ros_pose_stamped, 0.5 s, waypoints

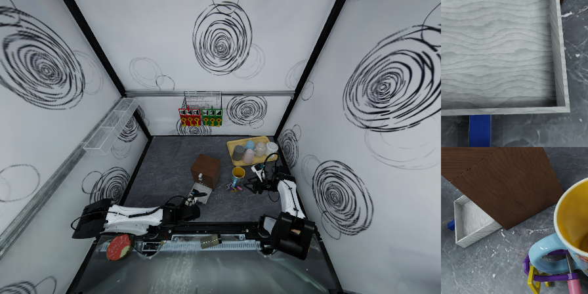R 211 -221 174, 32 82 -47, 68 -55 -48, 60. L 126 81 61, 56 -29 -78, -43 -90 4, 9. Camera -121 -57 892, 64 -1 -77, -1 -100 1
right_pose: {position: {x: 0.2106, y: -0.2209, z: 0.1741}, orientation: {x: -0.816, y: -0.259, z: -0.326, w: 0.400}}
right_gripper: {position: 0.0595}
left_pose: {position: {x: 0.1263, y: 0.0813, z: 0.0607}, orientation: {x: 0.921, y: -0.200, z: 0.322, w: 0.090}}
left_gripper: {position: 0.0086}

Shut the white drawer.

right_pose: {position: {x: 0.2101, y: -0.2203, z: 0.1738}, orientation: {x: -0.819, y: -0.254, z: -0.323, w: 0.401}}
right_gripper: {position: 0.0598}
left_pose: {position: {x: 0.1200, y: 0.1068, z: 0.0551}, orientation: {x: 0.926, y: -0.191, z: 0.318, w: 0.066}}
left_gripper: {position: 0.0072}
